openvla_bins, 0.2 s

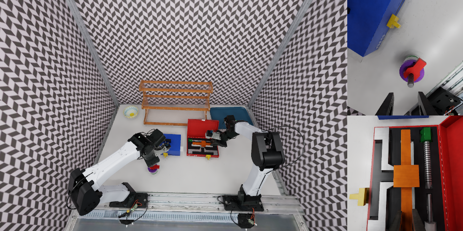R 253 186 942, -56 52 65, 6 -75 66, 14. L -117 244 784, 3 52 85, 52 72 -46, 33. Camera 908, -1 -64 -77

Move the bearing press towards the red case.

128 128 128 128 128 128 0 123 126 131 127 125 123 89
